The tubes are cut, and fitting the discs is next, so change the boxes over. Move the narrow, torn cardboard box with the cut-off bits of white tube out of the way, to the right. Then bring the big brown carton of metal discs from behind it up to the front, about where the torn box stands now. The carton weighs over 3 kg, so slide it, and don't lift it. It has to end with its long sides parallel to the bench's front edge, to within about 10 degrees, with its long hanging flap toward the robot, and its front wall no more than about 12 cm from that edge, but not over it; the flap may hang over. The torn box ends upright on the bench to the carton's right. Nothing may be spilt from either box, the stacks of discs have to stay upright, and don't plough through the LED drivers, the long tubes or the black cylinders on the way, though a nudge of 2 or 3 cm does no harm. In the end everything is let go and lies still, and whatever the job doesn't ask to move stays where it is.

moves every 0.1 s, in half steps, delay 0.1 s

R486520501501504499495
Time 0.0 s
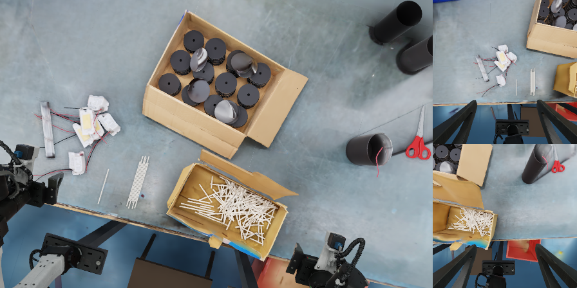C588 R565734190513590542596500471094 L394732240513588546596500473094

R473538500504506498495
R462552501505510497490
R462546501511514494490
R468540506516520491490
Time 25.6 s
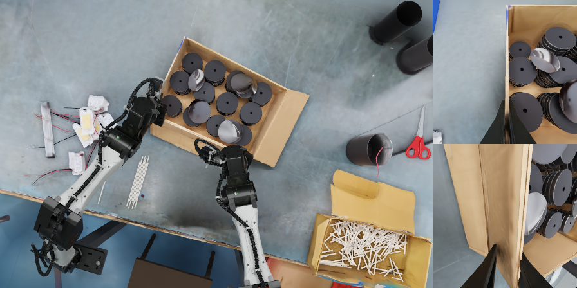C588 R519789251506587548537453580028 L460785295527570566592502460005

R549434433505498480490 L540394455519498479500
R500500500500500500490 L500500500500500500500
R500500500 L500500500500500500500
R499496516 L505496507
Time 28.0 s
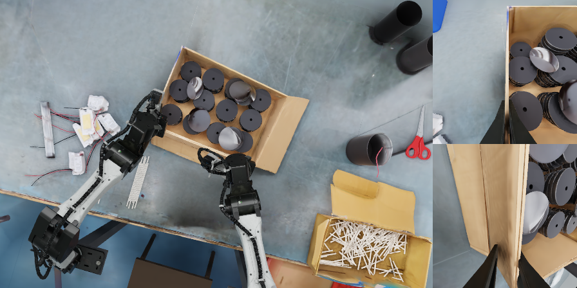C588 R520789246503588547536455582026 L459785288525568569593503464005

R550438438505500480490 L550400456521500476500
R550438438505500480490 L550398456521500476500
R550440440505500480490 L549396458523500475500
R550440440505500480490 L547396459523500475500
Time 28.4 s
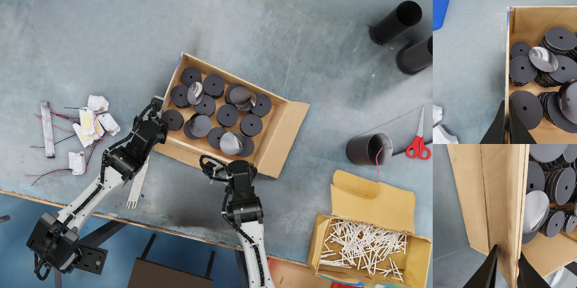C588 R521789241503588547535455582025 L460785283523568569594503465005

R549442439506500481490 L547394459523498475500
R549444439506500481490 L547394459523498475500
R550444438505500483490 L547394459521498473500
R549446439503498481490 L546394461522498472500
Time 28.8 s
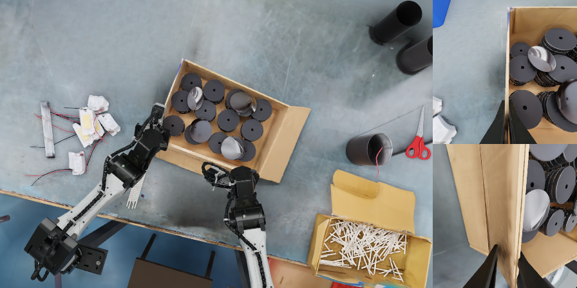C588 R523789236503588547533455583025 L461785277522568570594504467005

R548446441505498483490 L544394459522498472500
R548448441505498483490 L544394459522498472500
R546448439505498483490 L544394459522498472500
R546448439505498483490 L543394461522496472500
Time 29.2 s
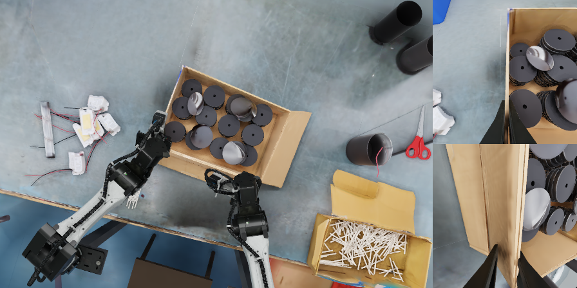C588 R524789233502588547532455583025 L462785273521568570595503469005

R545450441505500483490 L542394459522496472500
R500500500500500500490 L500500500500500500500
R500500500 L500500500
R500498503 L504496504
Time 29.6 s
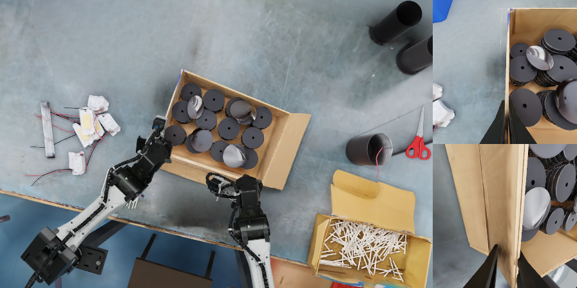C588 R525788231502588547531455584025 L462785270519568570595504470005

R503496503 L504494504
R503496503 L502494504
R509476508507502495490 L503474511508498497500
R516456512512504492490 L505454518514496494500
R522440514515506489490 L506436524516496491500
R528422517520506486490 L507420528522494487500
R531416514522506485490 L507412525523492486500
R533410511525506484490 L505406521526492486500
R536410505525506484490 L504406514526490486500
R535410499525506484490 L503406505526488486500
R535410494526504483490 L503406500526488486500
R538412488526504483490 L501404493527486484500
R537412482526504483490 L501404487527484484500
R538414478525504484490 L500402482527484484500
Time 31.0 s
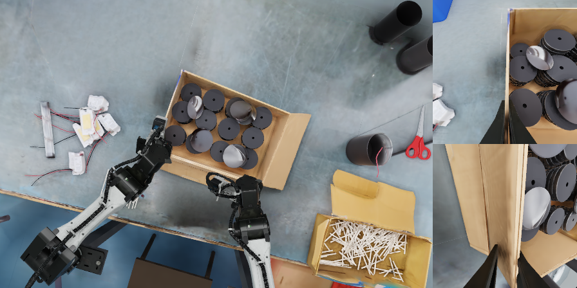C588 R525788230502589547531455584025 L461785269519568571596504471005

R538414478525504484490 L499402483527484484500
R537414479525504484490 L499402483529484483500
R536414478525504484490 L499400483529484483500
R537416477526504486490 L499398483529484483500
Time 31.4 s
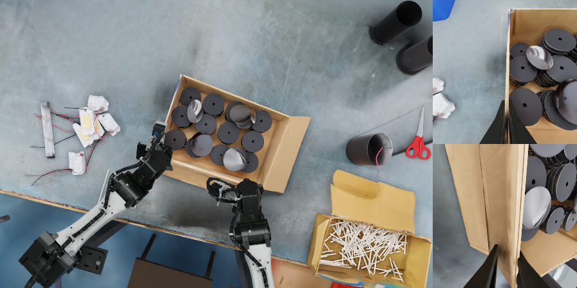C588 R525788227502588547529455584025 L461785265518568571596504473006

R536416478526504486490 L498398485529484483500
R536416478525504487490 L498398485529482483500
R534418480525504487490 L496396486530482481500
R534418480525502487490 L495396488530482481500
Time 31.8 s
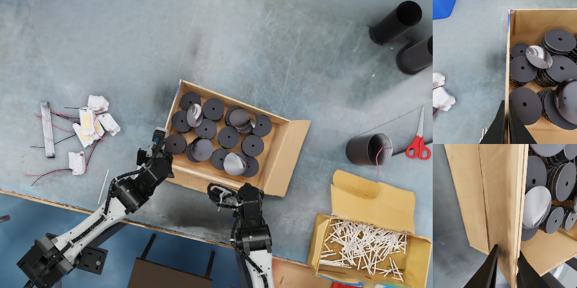C588 R526788224502588547529455585025 L462785261517568572596504474006

R534418480525502487490 L494394486530482481500
R534418480525502487490 L494394486530482481500
R533420478525502487490 L494394486532480483500
R531422477525502487490 L494396486532480483500
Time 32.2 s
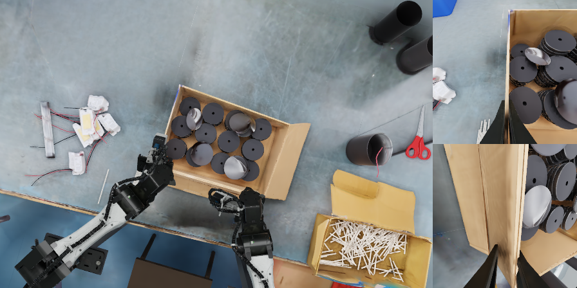C588 R527788221501588547527455585025 L462785257516568572597504475006

R531424477525502487490 L494396486530480481500
R530426476523502489490 L494396486531480480500
R527428476523502489490 L492396488531482480500
R527430473522502490490 L492396488531482480500
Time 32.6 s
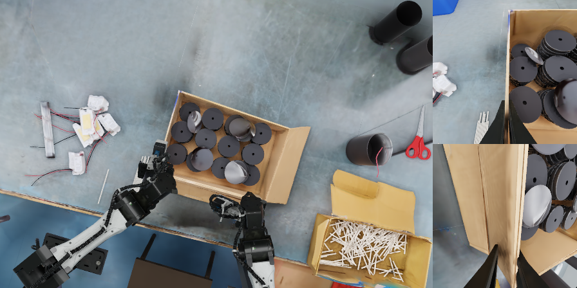C588 R527788217501588547526455585024 L462785252514568572597504477006

R527432473522502490490 L492396488531482480500
R525434474521500492490 L492396488531480480500
R524436473521500492490 L492396488531480480500
R522438472521500492490 L492396488531480480500
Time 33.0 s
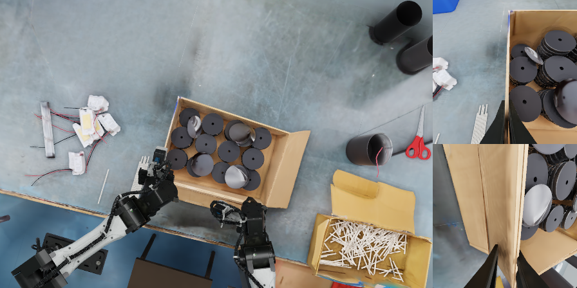C588 R528788213501588547525455586024 L462784248514568572597504478006

R522440469518500492490 L492394488531480480500
R519440469518500492490 L492394488531480480500
R519444469518498492490 L492396488531480480500
R518446468517498493490 L492396488533480478500
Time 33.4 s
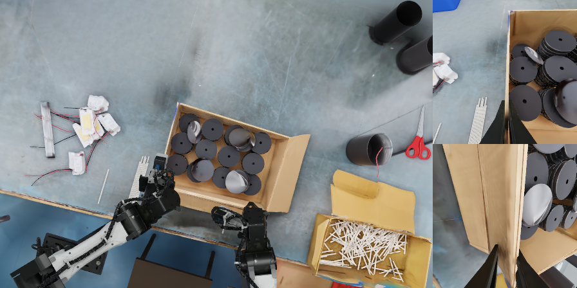C588 R529788209501589546524455586024 L462784243512568573598505479006

R516448466517498493490 L492396488533480478500
R515450465515498495490 L492396488533480478500
R513452464515498495490 L494396489533482478500
R512454462514496496490 L494396489533482478500
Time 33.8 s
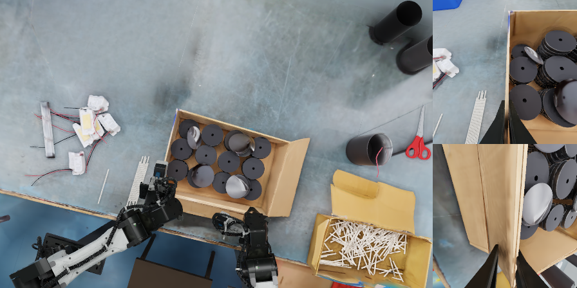C588 R529788205501589546522455586023 L462784238511567573598505481006

R510456461514496496490 L494396489533482478500
R510456461514496496490 L492396488533480478500
R509460460513496498490 L492396488533480478500
R508460458513494498490 L492396488533480475500
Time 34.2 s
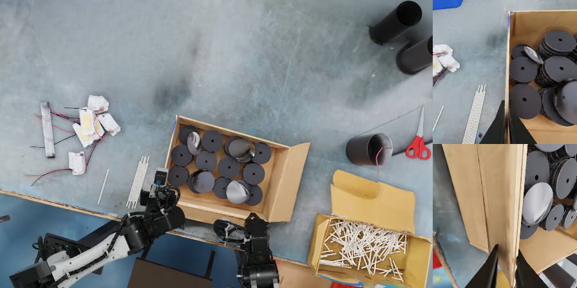C588 R530788201501589546521455587023 L463784233510567573598505482006

R505462459511494499490 L491396489533480475500
R503464457511494499490 L492396491533482475500
R502466459508492500490 L491396492533482475500
R500468457510492501490 L490396491533482475500
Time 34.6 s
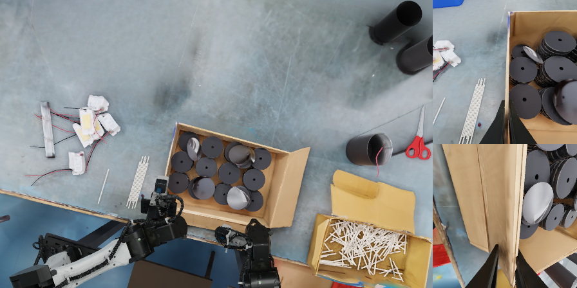C588 R531788196501589545520455587022 L463784227509567574598505483006

R503458470516492501490 L486406485530482481500
R505450480523494499490 L480418480526484486500
R502450489523494499490 L481416491526486486500
R497460495518496500490 L483432498519490490500
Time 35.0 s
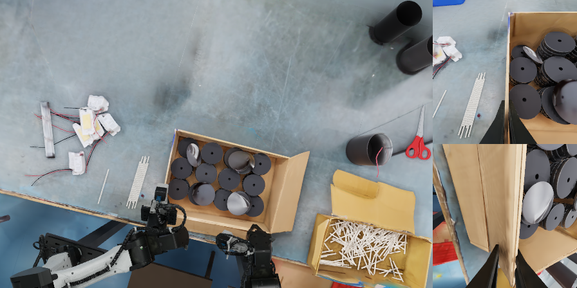C588 R531787193500589545519456588022 L463784223509566574599504485006

R493468499516496503490 L483444504515492492500
R492474500513496506490 L483452504511494494500
R490478499510496506490 L485460502510496495500
R487482499510496506490 L484466499507496495500
R486486498507496507490 L486472498505498497500
R486488498506496508490 L484476497503498497500
R486492498505496510490 L486482495500498497500
R484496497503496511490 L485488492499500499500
R484496497503496511490 L485488492
R483496495503494511490 L485488492
R481496497503494511490 L485488492
R481496497503494511490 L485488492
R481496497503494511490 L485488492
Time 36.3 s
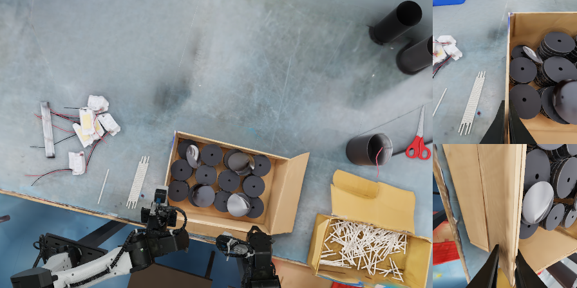C588 R531787192500589545519456588022 L463784222509566574599504485006

R481496497503494511490 L487488494
R481496497505494510490 L488488495
R481496497505494510490 L488488495
R483496495503494508490 L488488495
R484496497503496508490 L488488495
R484496497503496508490 L488488495
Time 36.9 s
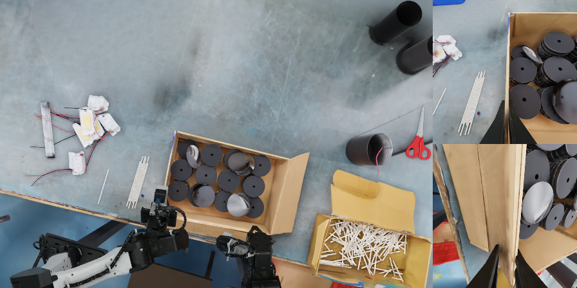C588 R531787192500589545519455588022 L463784222509566574599504485006

R486496495503496508490 L488488495
R487496497503496508490 L488488495
R487496497502496507490 L488488495
R486496498502498507490 L490488496
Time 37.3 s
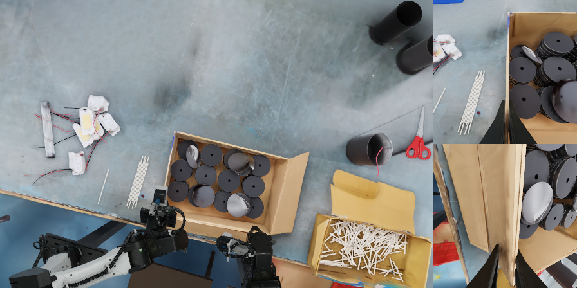C588 R531787192499589546518455588022 L463784221510567574599503485005

R486496498502498507490 L489488498
R486496498502498507490 L489488498
R487496497502498507490 L489488498
R487496497502498507490 L489488498
R486496498502498507490 L489488498
R487496497502498507490 L489488498
R487496497502498507490 L489488498
R487496497502498507490 L490488496
R493494499502498507532 L496490502501498501537
R500492503502498507532 L502490504501498501537
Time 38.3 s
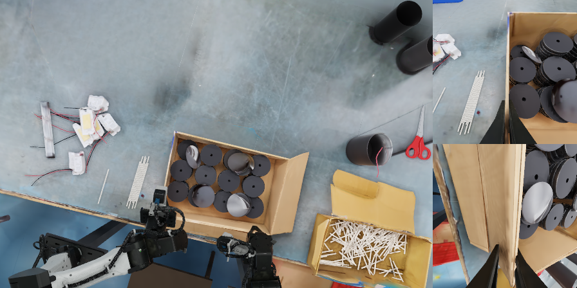C588 R531787192498589546518455588024 L463784221510567574599502485013

R503490503502498504525 L505488507501500501522
R514494496 L506484508
R518486492497504492500 L506472508
R519474490498506490500 L506460508
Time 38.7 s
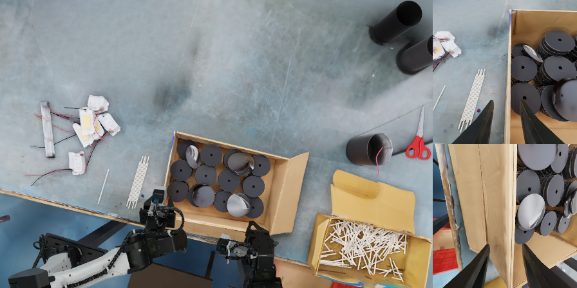C588 R528786193490587548518454587052 L462784221510568573599501485041

R520450486501508487500 L506434508
R520430483501508487500 L509410511
R522416485502508486500 L511392512506500500500
R524414482501510484500 L505390510506500502500
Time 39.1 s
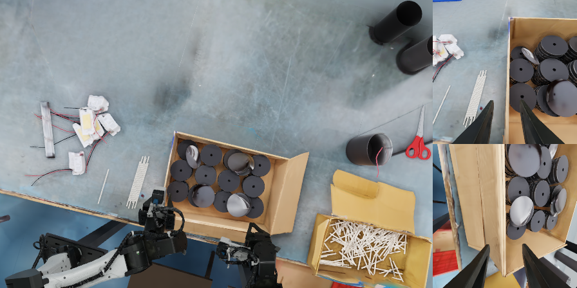C588 R528778193489584553518449584052 L463778220510569572599501485041

R524422476498510485500 L498396509506500505500
R525424474495510485500 L493400507505500507500
R527432476493512483500 L492408506505500507500
R528438477493512483500 L492414506506500505500
